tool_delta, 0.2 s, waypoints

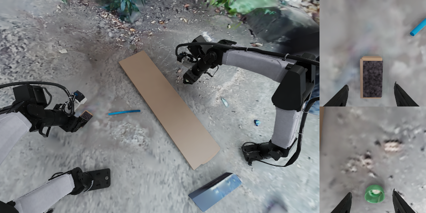R 201 600 390, -19 97 14, 63 1 78, 59. L -309 582 154, 20 94 27, 84 -2 -54, 65. Camera 632, 7 93 35, 100 -8 0

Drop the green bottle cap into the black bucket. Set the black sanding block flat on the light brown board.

R489500511500497500501 L498500516500500501501
